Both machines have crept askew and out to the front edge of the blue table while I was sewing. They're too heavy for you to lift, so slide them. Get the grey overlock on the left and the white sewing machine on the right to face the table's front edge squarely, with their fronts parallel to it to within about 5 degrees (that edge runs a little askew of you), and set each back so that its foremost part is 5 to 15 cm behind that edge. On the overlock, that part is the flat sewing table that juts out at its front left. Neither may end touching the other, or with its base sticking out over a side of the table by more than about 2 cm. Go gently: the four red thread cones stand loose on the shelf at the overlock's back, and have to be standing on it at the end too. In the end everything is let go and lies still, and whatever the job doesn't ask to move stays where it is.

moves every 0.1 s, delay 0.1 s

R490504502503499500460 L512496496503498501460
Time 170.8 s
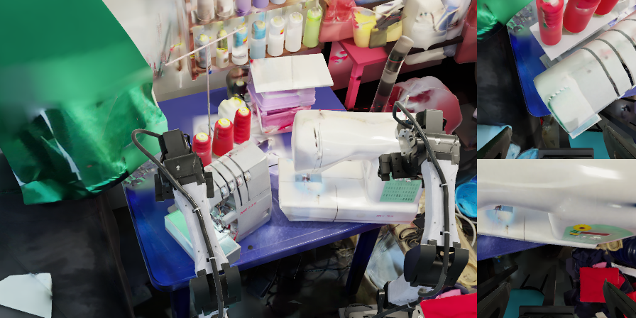C550 R609758452494590544600503509092 L473757437494589546599501512092

R479508504506498501460 L524493491506496503460
R468510503509497501460 L534492485510494504460
R463509501511497502460 L535491481513490504460
R470506500510499502460 L526494482511488503460
R470509500510500502478 L521502485511486503477
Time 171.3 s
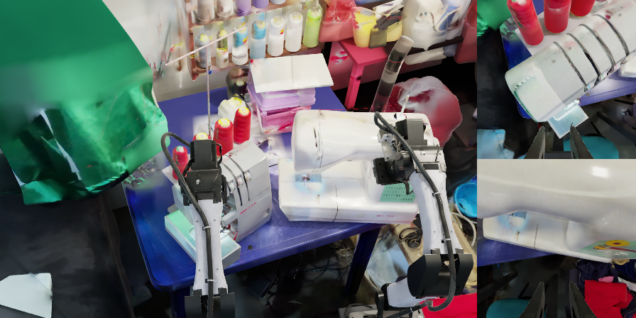C550 R597764455488584553598503518004 L488757432491584554599504511004

R468512502512500503500 L519508489512486503500
R472511500510500502500 L514508489511486502500
R473511500510500503500 L509509491512485502500
R470511503512500503500 L508513494513485502500
R468514502512499503500 L509517495513486502500
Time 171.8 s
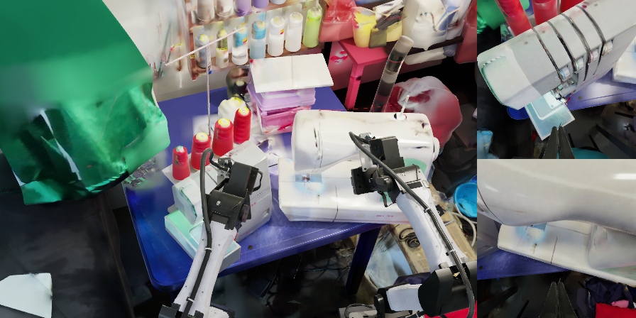C550 R584770457483575563597503523000 L498762428485578561598506517000

R468515502511499503500 L507519496513486502500
R469516502512500504500 L506520497513487502500
R472514502511500504500 L504518498513488502500
R472515501511500504500 L503518497513488501500
R470514503513499504500 L503520496513488501500
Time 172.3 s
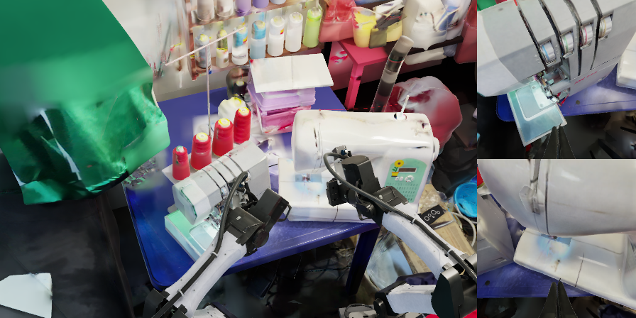C550 R569778459474563574595503531000 L505774426476570567596509525000

R476512501510499503500 L501515497512490500500
R477516501509499502500 L501516497512490500500
R472517503511499503500 L502520496512491500500
R479516501507499502500 L501515497510492500500
R481519500506499501500 L500516496511492499500
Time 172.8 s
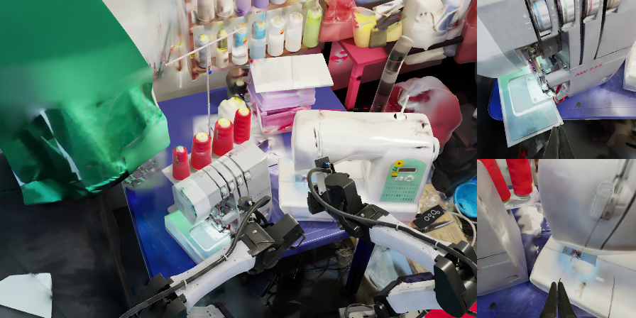C550 R555784460466547582593503537000 L507785423469563571594509533000

R476515502510498503500 L501517495512493499500
R470519500510497503500 L500523493512493500500
R472526498509497501500 L499523493512493499500
R473523497510497501500 L498522494513493498500
R474522497510497500500 L497521494513493498500
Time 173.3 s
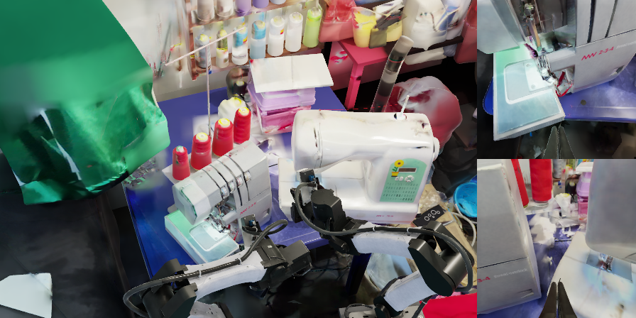C550 R542791461457529586590505543000 L508797419463556574592509539000

R475522496509497500500 L494520495514493498500
R478521496508497500500 L493517496514494498500
R485516496506498498500 L495509498512495497500
R487514495505498498500 L495506500511496497500
R487509496506498500500 L495506500510497497500
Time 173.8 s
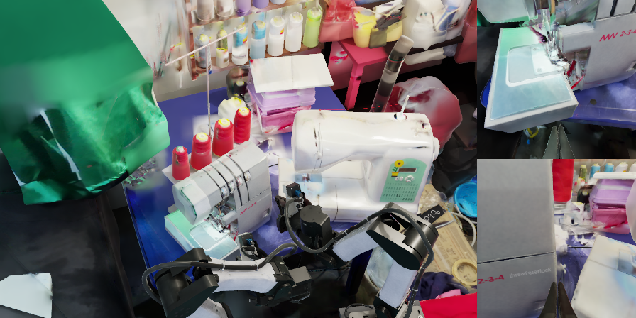C550 R534797460452518586588504548000 L505805416457548577589507545000

R487510496505498500500 L493507500509498499500
R489512496504499499500 L494505500508498499500
R492507496503499499500 L497502501507499499500
R493506496503499499500 L498501501507499499500
R493503497504499500500 L497502501506499499500
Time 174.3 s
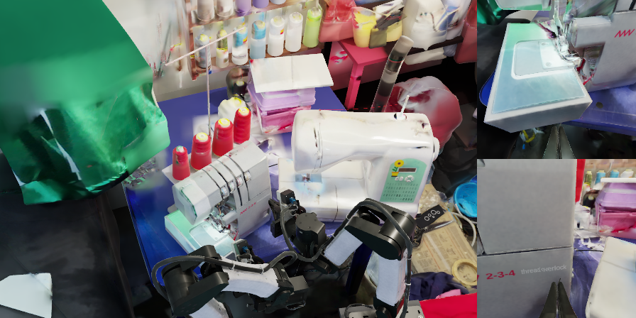C550 R529800460450511586586503550000 L503809415455543578587503549000

R492506496504499500500 L496503501506499500500
R491507496503499499500 L495503501506499500500
R492505497503499499500 L496501501506500500500
R494501498 L499499502505501500500
R496499499 L501497502504501499500
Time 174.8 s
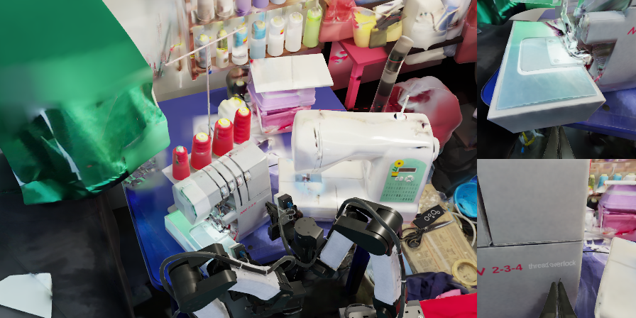C550 R527803459448508585586501552000 L500811415453541578586502551000

R496497499 L501497502503501500500
R496497499 L501497502503501500500
R496497499 L501497502503501500500
R497497499 L501497502
R497497500 L501498501
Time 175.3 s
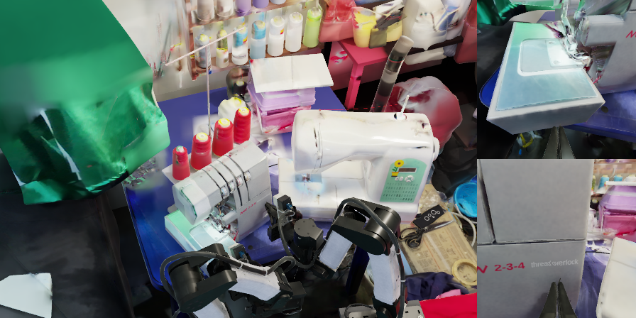C550 R527803458448508585585500552000 L501811415453540579586501551000

R498497501
R498497501
R498497501
R499497501
hold
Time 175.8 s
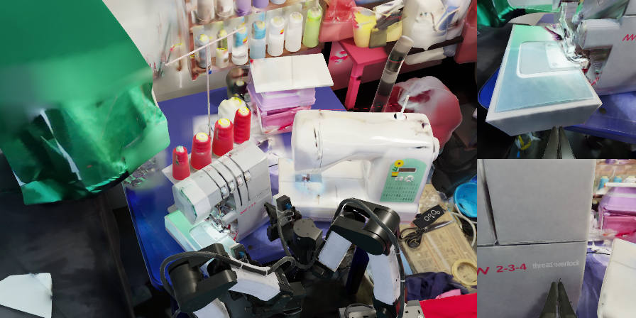C550 R526803458448507585586500552000 L501810415453538580586500550000

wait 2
R494500499499499500500 L494503499498499503500
R487501500498498500500 L488505500497497505500
R486497502499498501500 L487501502498498508500
R489494504500498503500 L489495505500500511500
R489490507501498504500 L490491507501503513500
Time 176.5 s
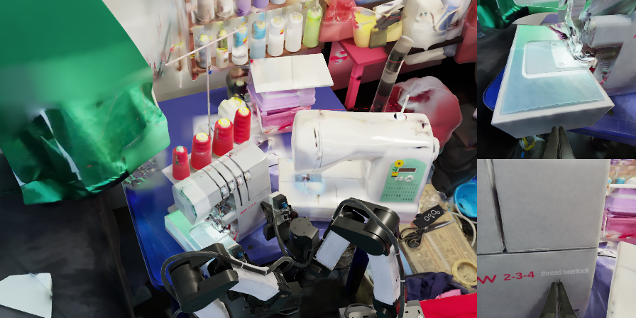C550 R524802459448507585585500552000 L498811415451538579585504552000

R486486509502497505500 L490489510503503514500
R485484511502497506500 L488486510503503515500
R483483512503497506500 L486484510504503517500
R482482511503496506500 L486482510504503518500
R481481511503496507500 L486481510505503519500
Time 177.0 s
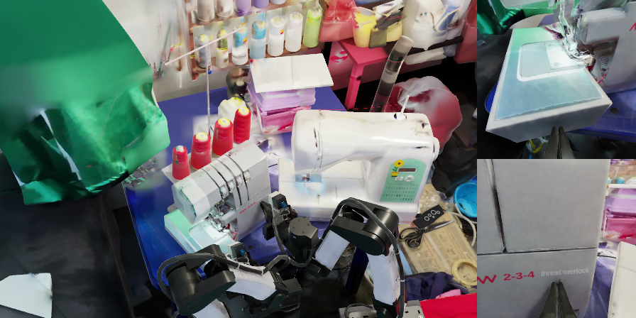C550 R523802459448507585585500552000 L498812416452537579587511548000

R482480510503496507500 L486480510505502518500
R482479510503496507500 L486479511506502518500
R481478512503495507500 L486479512506503518500
R480477513504495508500 L486478512506503519500
R481476513504495508500 L486477510506502520500
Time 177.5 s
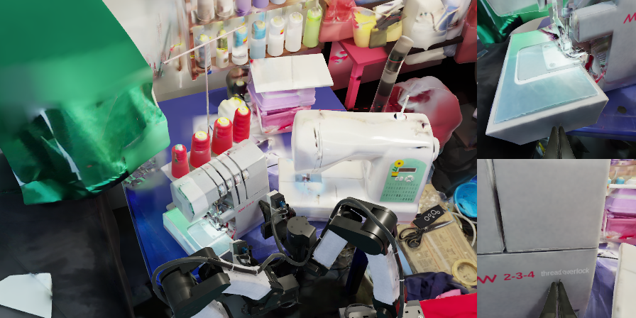C550 R522802460449507585586500552000 L496812418452536580588521543000

R482476512504494508500 L487476508506501520500
R482477511504494508500 L484475511506499522500
R482478511504494507500 L483476513505499522500
R484478511504494507500 L483477514506498520500
R486479509504493507500 L484476511506498520500
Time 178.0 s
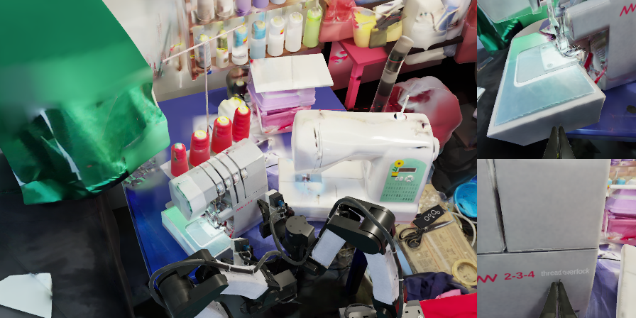C550 R521802461448506585586501552000 L495812419449535579586530542000

R486479513504493507500 L483475514507496519500
R485480512504493506500 L481475514506495520500
R485481511504493506500 L480476515504495522500
R487482510504494506500 L482476513504497521500
R488483510504494505500 L481476514505495520500
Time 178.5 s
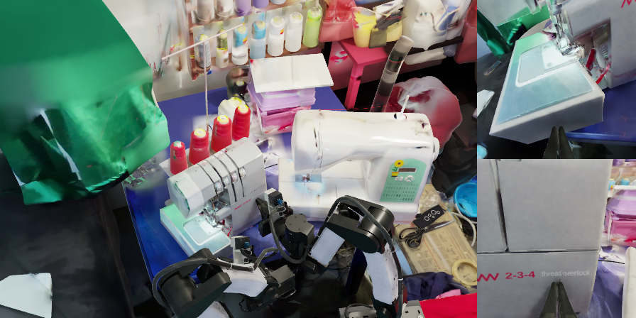C550 R520802461446506584584501554000 L493812420446534577583537542000

R488484511504494505500 L479476514502495522500
R489485510503494505500 L477475515503493522500
R489485510503494504500 L476474515501493524500
R489485513503494504500 L476474515499493525500
R488487512503493504500 L472470522502490525500
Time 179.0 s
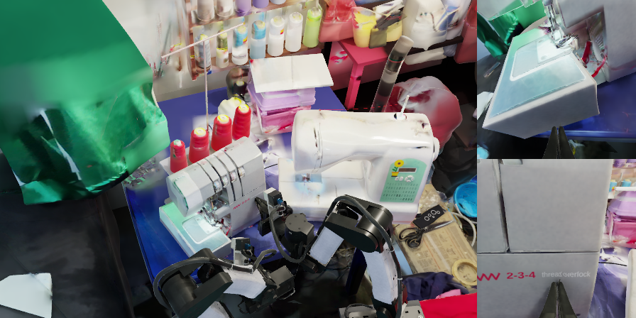C550 R520801462445504584584501555000 L493814421446534577582539541000

R489488512503493504500 L473472516495494530500
R493491509502495503500 L479473511497496526500
R493491509502495502500 L478472514499494525500
R493492510502495502500 L478474512496495526500
R494492510502496502500 L478472515500492522500
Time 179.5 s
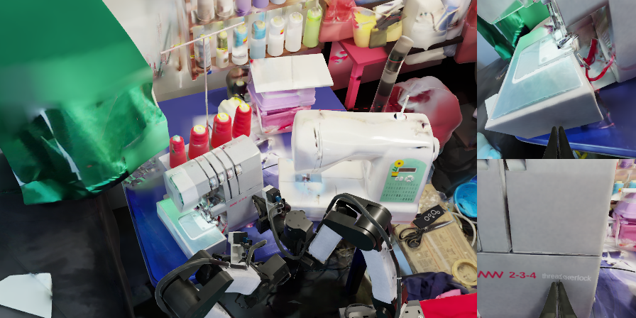C550 R517801463442503581581502558000 L489814424440532573577549542000

R493492511502496502500 L480471514499493522500
R494493510502496502500 L478466519500490522500
R495493510502496502500 L480471514496492524500
R498494510502497502500 L486471511502492517500
R497494511502497502500 L486471514504491514500
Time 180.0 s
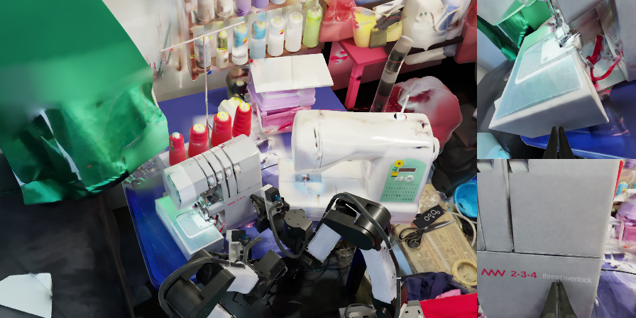C550 R516800464440503580580502560000 L486814424436531570572556542000

R497494510502497502500 L490471515504492512500
R500495509 L494471514507492508500
R501495510 L495470515509491506500
R500495510 L497472516509492504500
R501495510 L497472516512493502500
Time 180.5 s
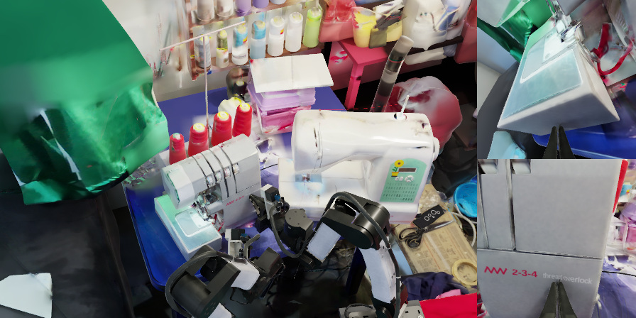C550 R516800464438502578578502562000 L483814424431529566565565539000

R501495510502499501500 L497472516512493502500
R501495511 L497473517512492502500
R501495511 L497473517512493502500
R501496511 L497473517512493501500
R501496511 L497472519513492500500
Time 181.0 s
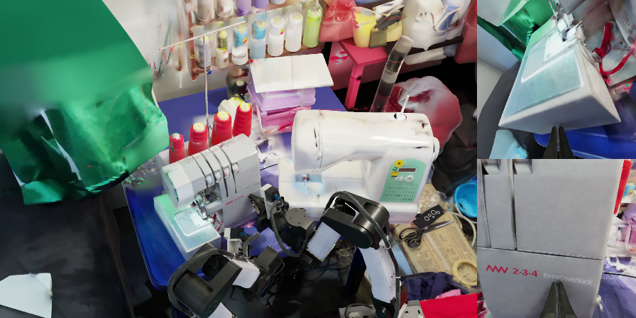C550 R515800464436501577577502564000 L482814425429528565563566540000

R501495511 L498473518512493500500
R501495511 L499470521515492499500
R501495511 L501472519512494500500
R502496511 L502469522514493499500
R500500500500500500500 L500500500500500500500
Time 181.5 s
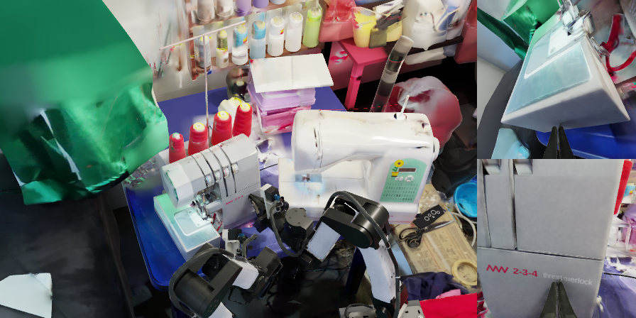C550 R515800464436501577577502564000 L480815423428527564561568540000

L500500500500500500500
R501500500 L501499502
R503500500 L501498502
R503500500 L501498502
R504500499 L501499502
R504500499 L501498502
R504500499 L501498501
R504500499 L501499501
R504500499 L501499502
R504500499 L501498502
R504502499 L501499501
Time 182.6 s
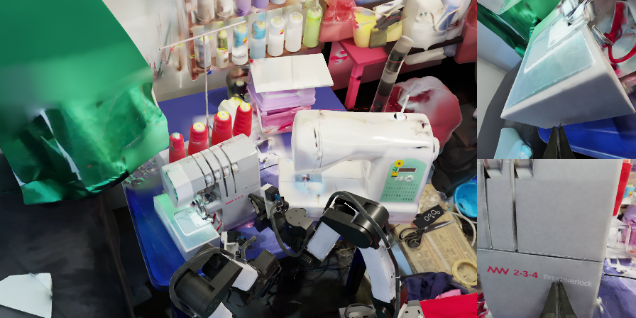C550 R515800464436500577577502564000 L479815423428527563561569540000

R503502499 L501499501
R502500500 L501499502
R502498500 L501499502
R501498501 L501499501
R501498500 L502499501
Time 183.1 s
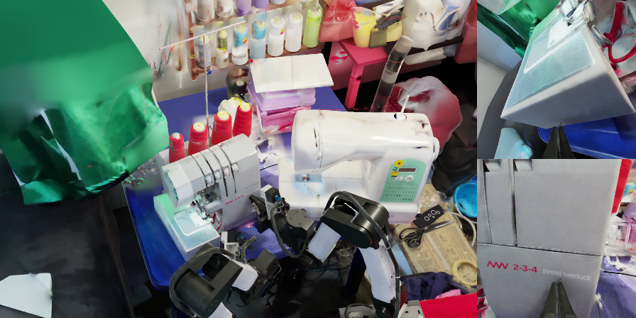C550 R516801463436501577577502564000 L479815423428527563561569540000

R500497500 L501499501
R500497500 L501499502
R500498500
hold
hold
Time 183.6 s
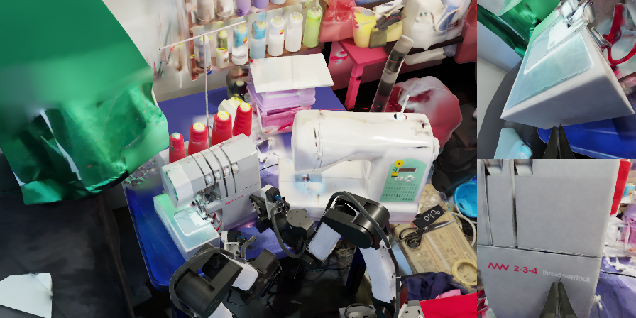C550 R516800463436501577577502564000 L480815423428527563561569540000

hold
R503506500499497498500 L504493499500499495500
R503511502498494497500 L506488499501498490500
R500511505498494497500 L506486503505496487500
R497509506499494497500 L505490506508496487500
R494506505499496498500 L501492506507496492500
R493503506 L497491505507496496500
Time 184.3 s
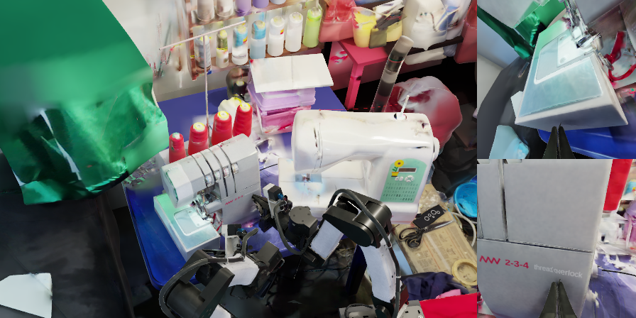C550 R518802465434504575575501566000 L481809424428531563565563543000

R492501508501499500500 L495490505508495498500
R492497510 L493487507510495500500
R491497511 L491485509511494500500
R491496513502500502500 L490484510512494500500
R490496514 L489482514515493499500
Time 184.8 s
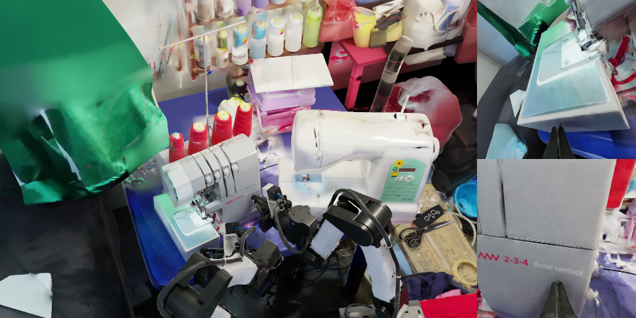C550 R517803465433505574574501567000 L481809425428531562565560546000

R489496515 L488482513512493501500
R489495516 L487481513512493501500
R490495516 L488477522521491497500
R490495517502501502500 L482480512511492504500
R490495517502501502500 L483477518515491501500
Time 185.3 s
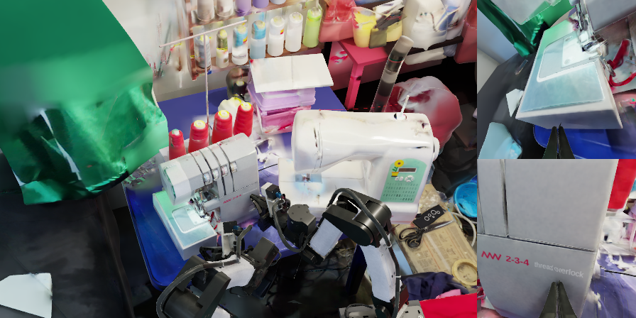C550 R516803466433505574574501568000 L481808428429530563568551553000

R489495518502501502500 L479481511507492505500
R489495518502501502500 L478475523517489500500
R488496518502501502500 L474483511504491507500
R489496517502501502500 L473479520511488502500
R488497518502500502500 L471487510499491507500
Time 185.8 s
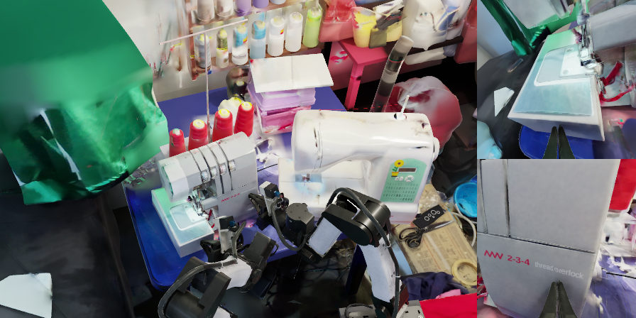C550 R513802467431504572572501569000 L477807432426527562567541562000

R493499517502502502500 L483493506496495505500
R492499517502502502500 L482495508497495503500
R492500517 L477491514503491499500
R493500516 L478498511496494502500
R495501516501502501500 L487500511497497499500
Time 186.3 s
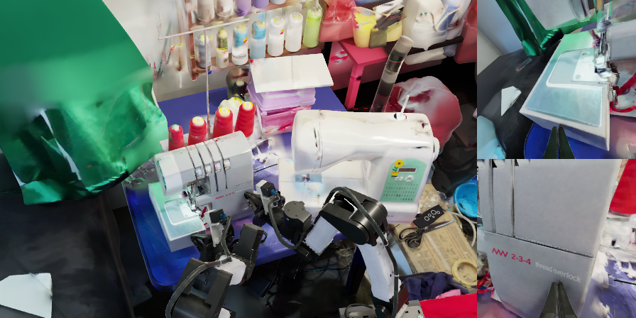C550 R512802467430503571571501570000 L473806433423526558563544564000

R495501517 L486499515502496496500
R493501517 L487502516500497496500
R494502518501503501500 L490501518503498493500
R493502519 L490503518501499494500
R495502518501503501500 L490501523505498491500
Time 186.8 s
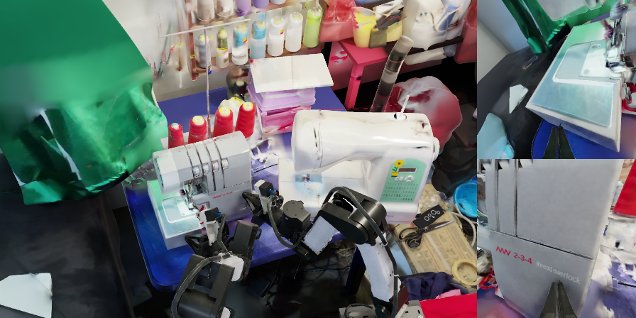C550 R510802467428502569569501572000 L470806433419526553559545567000

R495502517501503501500 L490505521501499492500
R498502515501504501500 L497502522502502491500
R499503514501503501500 L499502522503502491500
R500503513501503501500 L501498527507502488500
R501504512501503501500 L502499524505502489500
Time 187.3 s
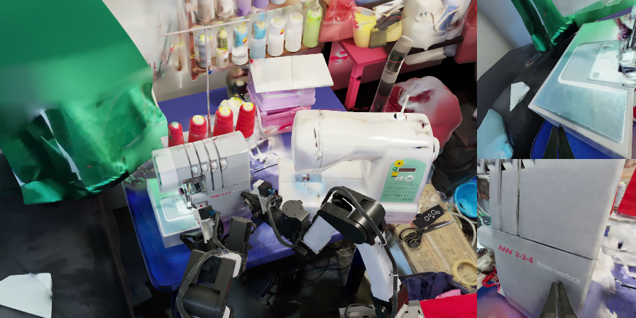C550 R509802467427502568568501573000 L465807434416527547554546571000

R502504511500503501500 L507495525507503489500
R502504510 L508494528509503487500
R503504509 L509494527509503487500
R504504508 L510492527510503487500
R504504507 L510491528511503487500
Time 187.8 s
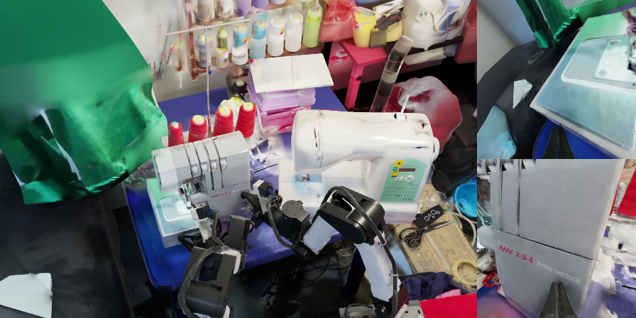C550 R509802467427501568568501573000 L465808434415528546553547571000

R505505506500502500500 L511491529512502486500
R504506506 L511491530513503486500
R504507506 L510490531514503486500
R503507506 L510490531513503487500
R503507506 L510490532513503487500
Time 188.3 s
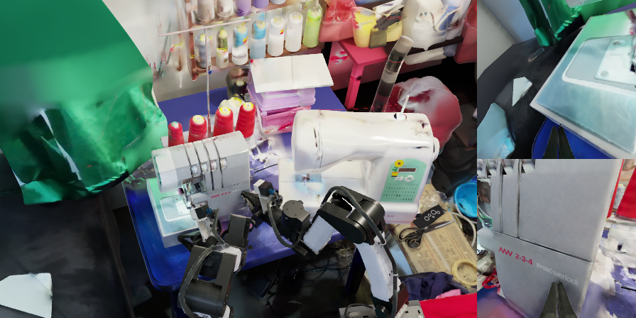C550 R510801467427500568568501573000 L465808434415529544553545572000

R503507506 L510490533513503487500
R502507506 L510489533513503486500
R502507506 L510488537516503485500
R501507506500501500500 L510489535516503486500
R501507506 L509488536515503486500
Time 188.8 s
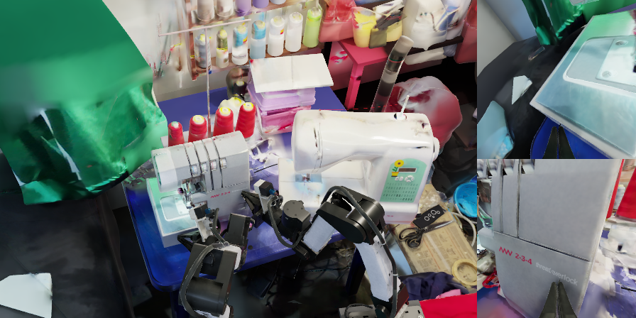C550 R510801467427500568568501573000 L464808434414529543552543574000

R500506506 L509487538515503486500
R500506506 L510487537514504486500
R500505506 L512486538515505486500
R500505506 L511487537515505486500
R500505506 L511486536514505487500
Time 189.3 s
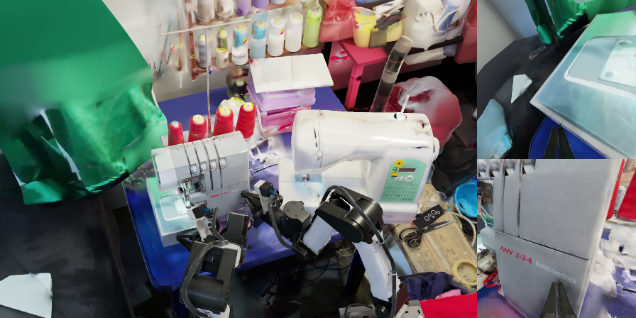C550 R509801467426499567567501574000 L463808434414529542551541576000

R500500500500500500500 L500500500500500500500
L500500500
L501500501
L502500500
L502500499
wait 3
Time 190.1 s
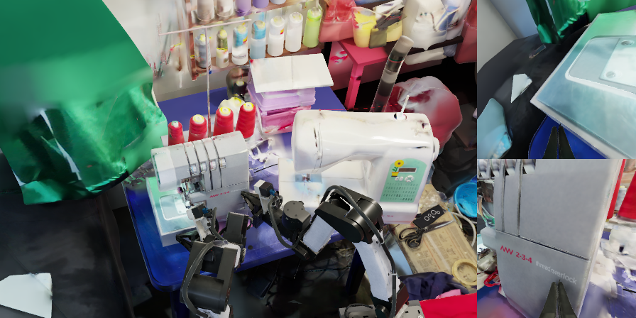C550 R509801467426499567567501574000 L463808434414530541551541576000

hold
hold
hold
hold
hold
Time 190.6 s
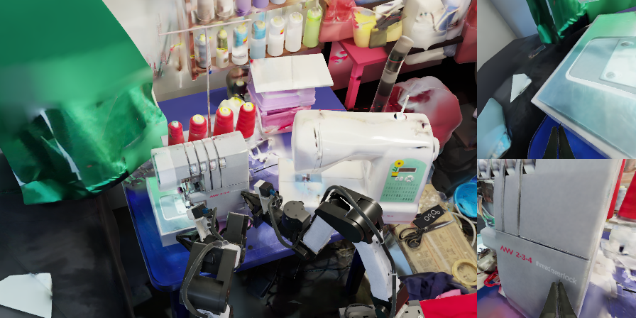C550 R509801467426499567567501574000 L463808434414530542551540576000

R502500495 L502501494
R504500490 L504501489
R511501489499499499500 L510498491501501499500
R516501489498497498500 L514497494502501499500
R525495489499494498500 L522492499503502498500
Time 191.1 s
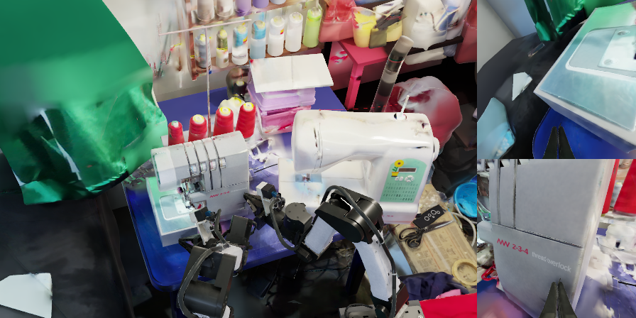C550 R513804467428502569569501572000 L466809431415532542553544573000

R530488486499491498500 L528486503505503498500
R532487482499488498500 L533485505507504497500
R531488479499486497500 L535486506507504496500
R516491479500487498500 L524491505507501496500
R516492477500487498500 L525491505507501495500
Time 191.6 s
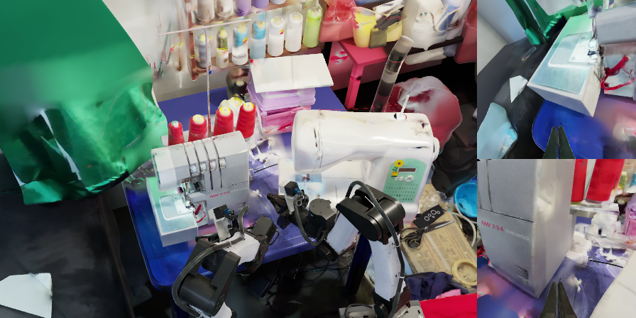C550 R530805468428509568569501573000 L478804431420534549560546565000

R521495476499487498500 L529491504504502496500
R520494478499488498500 L528493505504502496500
R521493478500488498500 L532494505504502495500
R523496476500487498500 L535494503502502496500
R528497476500488497500 L540494504502503495500
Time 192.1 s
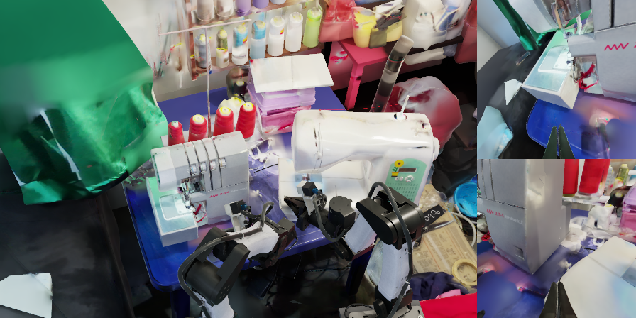C550 R543805465425514564565502576000 L490798432423534554564546562000

R527499475499488497500 L541496504503503494500
R526499474500487497500 L542497503502503494500
R526500475501488497500 L543498503501503495500
R514498476502488498500 L531502502501501496500
R513498477502489498500 L530505502501502496500
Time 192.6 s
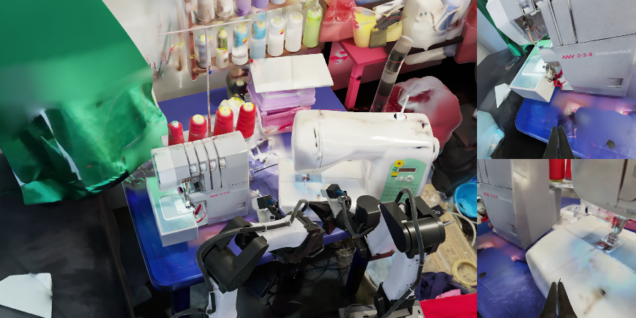C550 R560808462424522562564503577000 L508793434430536561571542557000

R518500478502490498500 L534505502500504497500
R525501478502492498500 L542504504499506497500
R514499479503491499500 L530505503498504498500
R512498479503491500500 L530509503498505498500
R515500480503492500500 L533511504497507499500
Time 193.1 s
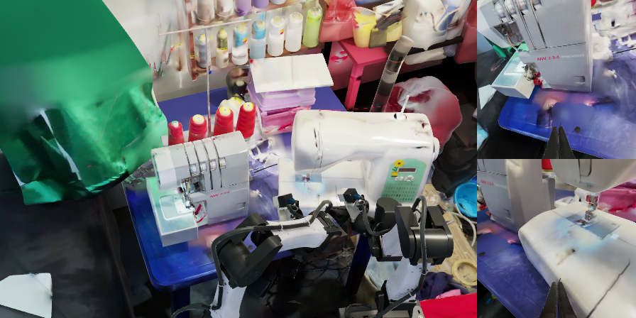C550 R572810459425526561564502577000 L522792435437539567577535552000

R521501481503494500500 L542513505497509498500
R511498482504492500500 L531512504496507501500
R509497482504493500500 L531514505496508501500
R512497483504494500500 L535516506497509500500
R518497485505496501500 L541518507497511500500
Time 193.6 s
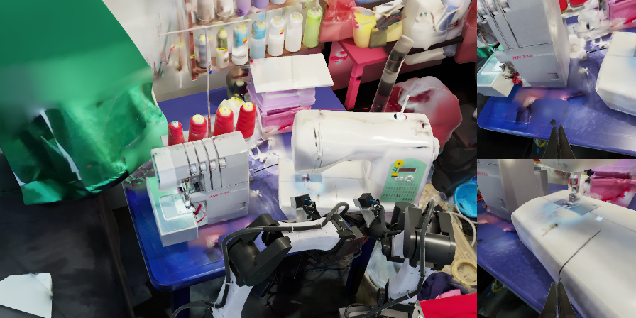C550 R584813456428528563566503575000 L536794438447542574585528545000

R509495487506495501500 L530515505496509503500
R508494488506495501500 L529517506496509504500
R511497488505496502500 L534518508498511502500
R517497490506498502500 L541521509498512502500
R508495492506497501500 L528518505497510505500
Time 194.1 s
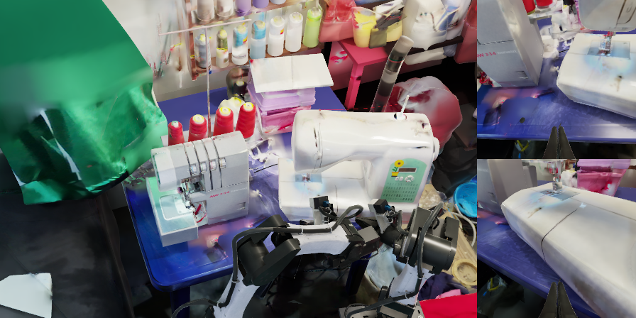C550 R595816454432528568571504570000 L551798441460543581592520535000

R508495494506497502500 L528519506498510506500
R512495495506498502500 L532519509499511504500
R517497494505500503500 L537522509499512504500
R517495496506500502500 L537524509499513505500
R517494496507500502500 L539525509500513505500
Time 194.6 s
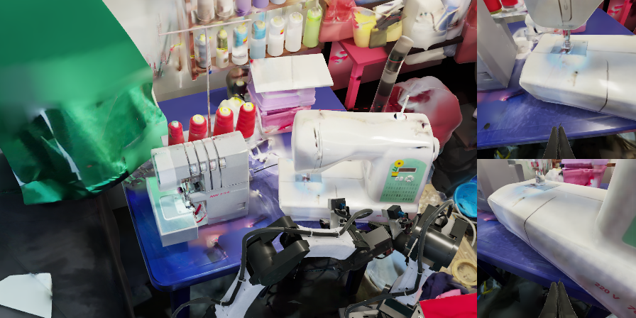C550 R604818452438528573577505564000 L566802444473542587596511524000

R515494497507500502500 L534525508499512507500
R515494498508500502500 L533527508499513507500
R516494498508500502500 L536527509500513505500
R514494498507500503500 L532526507500513507500
R515494499508500502500 L532531505500513508500
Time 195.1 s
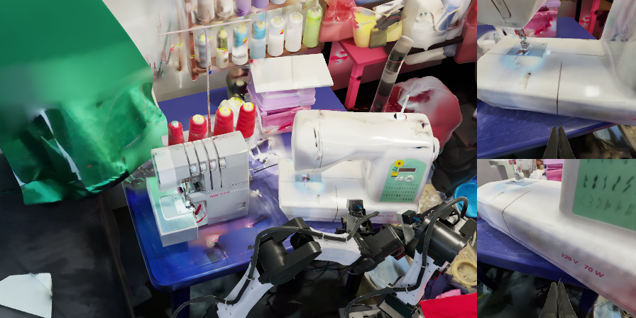C550 R616821451446526580583504555000 L584807450490537592600502510000

R517494500507501502500 L535532506500514507500
R515493500507500503500 L531531505500513507500
R514493501507500502500 L531531506500513507500
R513493502507499502500 L530528505501513505500
R512493503507499502500 L528526505501513505500
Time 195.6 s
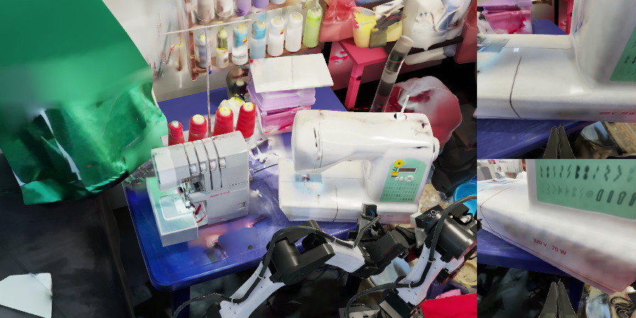C550 R626823451452523585588504548000 L597814453504532595600497496000

R509492503507499502500 L523526503501511507500
R503491502506498502500 L517523502500509507500
R502491503505497503500 L514521502500508506500
R502491504505497504500 L513519502500507505500
R502491503505497504500 L513520502500507504500
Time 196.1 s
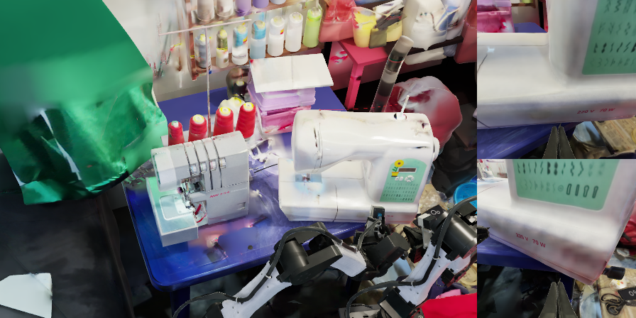C550 R631823452456522587589502545000 L603817454513529595599497488000

R500491502505497504500 L512520502500506504500
R500491503505497503500 L511521502500506505500
R500492503504497503500 L511520502500506504500
R500491503504497504500 L511519502500506504500
R498491503504496504500 L508518502499505504500
